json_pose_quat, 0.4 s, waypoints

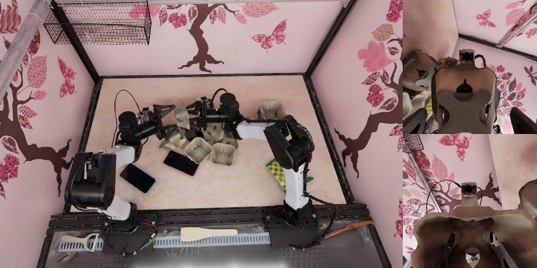R 372 91 180, 8 99 -7, -28 -4 -96, 55. L 364 132 183, 51 -86 -11, 27 4 96, 92. Camera -126 47 917, 49 -2 -87, -4 -100 0
{"right": {"position": [0.372, 0.091, 0.180], "rotation": [0.679, -0.719, 0.130, 0.069], "gripper": 0.055}, "left": {"position": [0.364, 0.132, 0.183], "rotation": [0.662, 0.686, 0.286, 0.092], "gripper": 0.092}}

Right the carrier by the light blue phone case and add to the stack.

{"right": {"position": [0.373, 0.048, 0.194], "rotation": [0.604, -0.788, 0.114, 0.041], "gripper": 0.066}, "left": {"position": [0.332, 0.158, 0.196], "rotation": [0.610, 0.752, 0.214, 0.129]}}
